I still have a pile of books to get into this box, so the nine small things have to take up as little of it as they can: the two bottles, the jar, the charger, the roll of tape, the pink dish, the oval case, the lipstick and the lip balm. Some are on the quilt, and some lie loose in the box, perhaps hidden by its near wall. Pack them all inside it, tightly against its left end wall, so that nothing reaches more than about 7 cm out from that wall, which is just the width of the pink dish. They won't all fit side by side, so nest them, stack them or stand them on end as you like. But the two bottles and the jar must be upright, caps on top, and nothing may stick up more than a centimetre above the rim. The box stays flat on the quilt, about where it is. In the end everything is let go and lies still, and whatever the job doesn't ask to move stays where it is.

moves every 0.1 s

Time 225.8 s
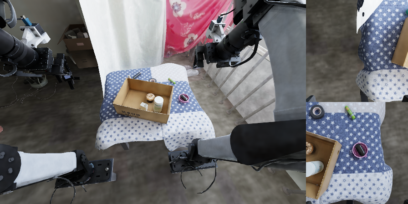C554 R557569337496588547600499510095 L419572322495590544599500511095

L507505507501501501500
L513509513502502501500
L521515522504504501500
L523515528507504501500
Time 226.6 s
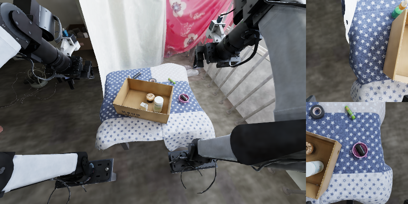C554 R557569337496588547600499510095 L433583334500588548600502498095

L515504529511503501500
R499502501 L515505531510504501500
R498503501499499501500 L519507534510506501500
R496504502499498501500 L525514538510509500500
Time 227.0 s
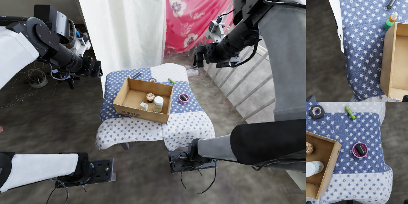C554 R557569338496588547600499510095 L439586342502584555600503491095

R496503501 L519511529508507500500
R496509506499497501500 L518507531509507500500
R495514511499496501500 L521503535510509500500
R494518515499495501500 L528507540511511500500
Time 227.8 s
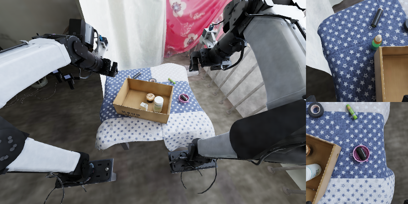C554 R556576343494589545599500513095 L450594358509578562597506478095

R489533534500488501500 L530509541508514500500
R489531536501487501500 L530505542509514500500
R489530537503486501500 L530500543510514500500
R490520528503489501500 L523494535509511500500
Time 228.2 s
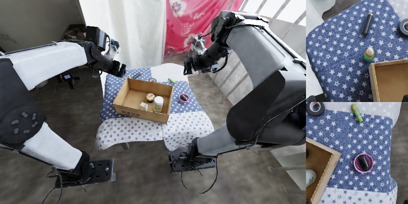C554 R554589353490591541597501523095 L458602369516577562594508466095

R490520528503488500500 L524496534508511500500
R489520531503487500500 L525500535506511501500
R488527535502485501500 L529504539505513501500
R489522526501488501500 L523504529504510500500
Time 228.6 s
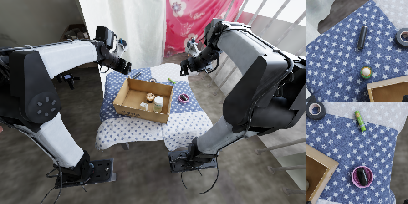C554 R553597362486590540595500532095 L464605379520576562590510459095

R489521526502487501500 L522506527503510500500
R488519528503487501500 L523505529503510500500
R487525534502485501500 L527506537503512501500
R489520528502488501500 L523507526502510501500
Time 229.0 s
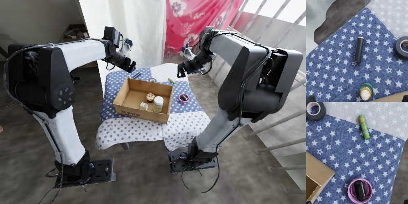C554 R551606370482591538591500542095 L470608388524575562587512452095

R489517529503488501500 L520510524500510501500
R489515531504487501500 L519511525499509501500
R487520536503486501500 L521511533500510501500
R488519529502488502500 L518513523499508501500
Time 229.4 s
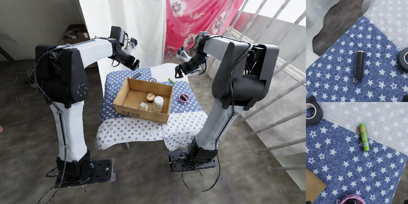C554 R550614379479591536587500550095 L474611398526575561584514447095

R488521527501488502500 L515517521498507501500
R488519528502488502500 L512517524497506500500
R487521533503488502500 L511515531499505500500
R488520526502490502500 L509515523498505500500
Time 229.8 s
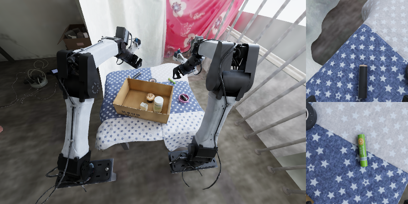C554 R549622387476591535582500557095 L477614408528574561582515445095

R488519520501492501500 L506514508497504500500
R490514517501494501500 L504509499497504500500
R491511517501495501500 L504504498498503500500
R492512515500496502500 L504502499499503499500
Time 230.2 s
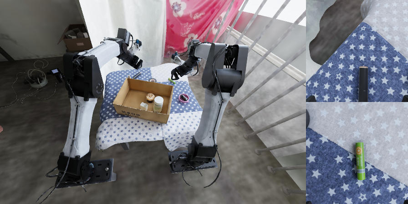C554 R548628391476591534580499560095 L478617409527576559581515443095

R493511512500496502500 L504502500499503499500
R492510509500496502500 L504502500499503499500
R492508508500496502500 L504502500
R492507509500497502500 L503504499
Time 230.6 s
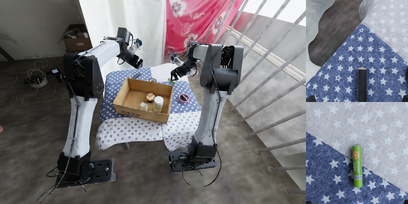C554 R548631394475591533579499561095 L479616409529576558580514442095

R492507509500497502500 L502505499
R492508508500497502500 L501503500
R492506506499497502500
R492504504499497502500
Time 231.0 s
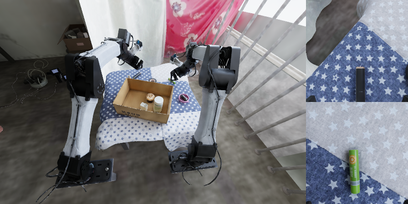C554 R548633396475591533579499561095 L479618409530577557580513441095

R492501503500497502500 L499498501
R492501501499497502500
R492502500499497502500
R492502500499497502500
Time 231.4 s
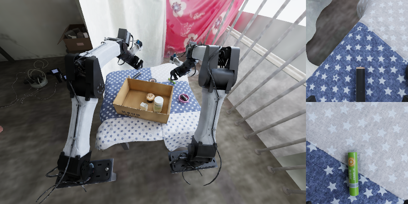C554 R547633396475591534579499562095 L479618409530577557580513441095

R492502499499497502500
R495502499
R498501499
R500501499
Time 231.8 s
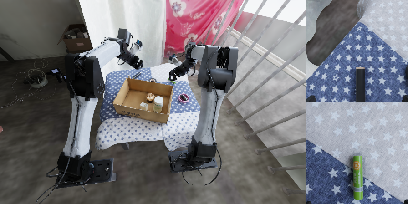C554 R546633396473591532577500564095 L479618409530577557580513441095

hold
hold
hold
L499513503500500500460
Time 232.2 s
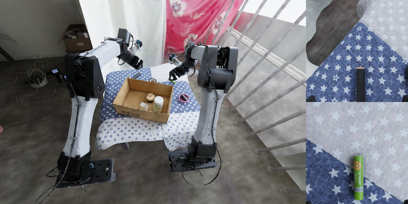C554 R546633396473591532577501564095 L479618409530577557580513441095

L498528506500500500460
L498534507500500500462
L501547509499500500482
L503549510499500500491
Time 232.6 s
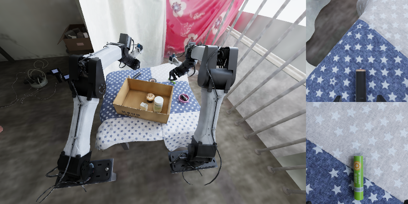C554 R546633396473591532577501564095 L479625411530577557579513441039

L504545511
L503530508
L503523507502500499500
L503517508
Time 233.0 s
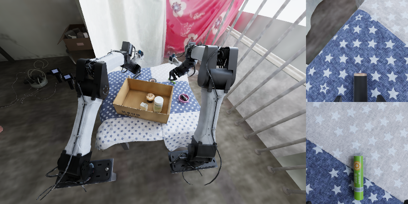C554 R546633396473591532577501564095 L480635413530577557579513441039

L504518509503500499500
L504522506
L503521505
L501515504
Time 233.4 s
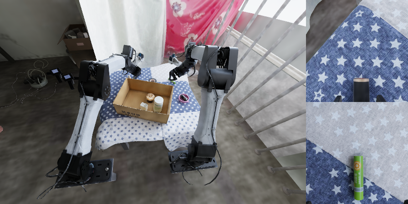C554 R546633396473591532577501564095 L480641414530577557579513441039

L501510505
L500507505
L500510505
L500512503500500500500
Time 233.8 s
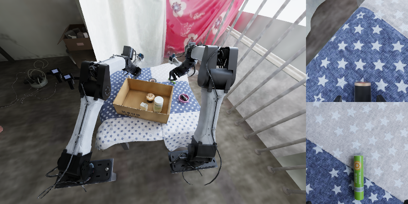C554 R546633396473591532577501564095 L480642415530576558579514441039

L500513501
L500509501
L500504501
L501502501
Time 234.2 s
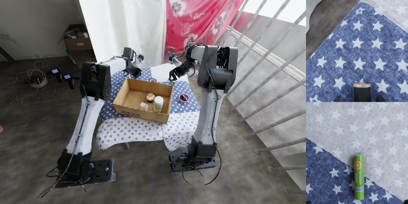C554 R546633396473591532577501564095 L480644415530576557579513441039

L501503500
L500504500
L500504500
L500503500
L500502500
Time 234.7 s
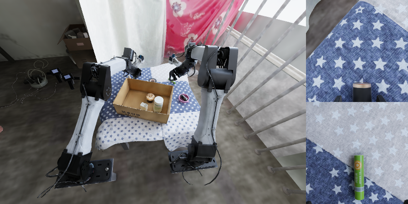C554 R546633396473591532577501564095 L480644415530576557579513441039

hold
hold
hold
hold
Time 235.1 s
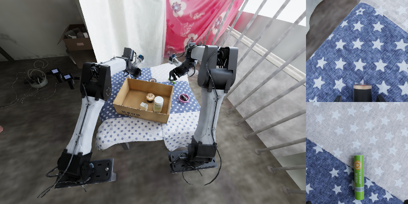C554 R546633396473591532577501564095 L480644416530576558579514441039

hold
R500499500500500500460 L500502499499500500469
R500499500500501500460 L500502499499500500469
R500499500500501500460 L500501499499500500484
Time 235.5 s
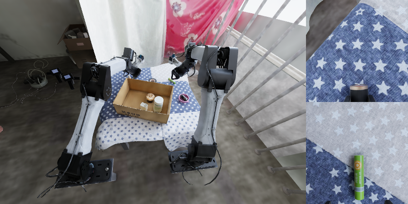C554 R546633396473591532577501564055 L480644416530576558579514441020

R500499500500500500477 L500501499499500500490
R501499501500500499487 L500501499499500500490
L500501499499500500490
hold
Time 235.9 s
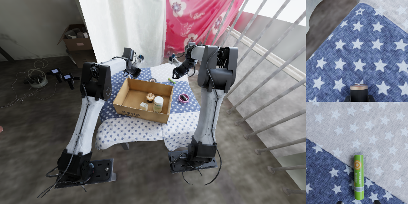C554 R546633396473591532577501564033 L480644416530576558579514441019

hold
hold
hold
hold
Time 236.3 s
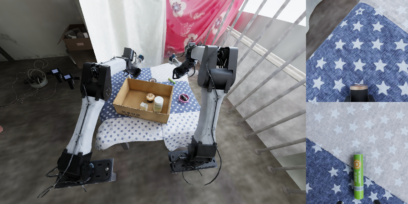C554 R546634396473591532577501563033 L481644416530576558579513441019

R499498501 L498502497499499501490
R499498501 L496503494498498502490
L496492490498498502490
L496482485497498503490
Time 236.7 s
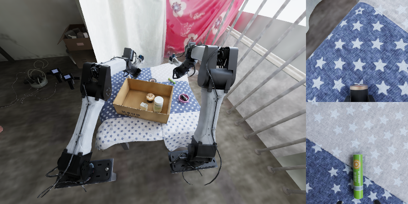C554 R546633396473591532577500563033 L480644415530576557579513440019

L496468480497495505490
L497455477497493506490
L499443478499491507490
L499443487502492505490
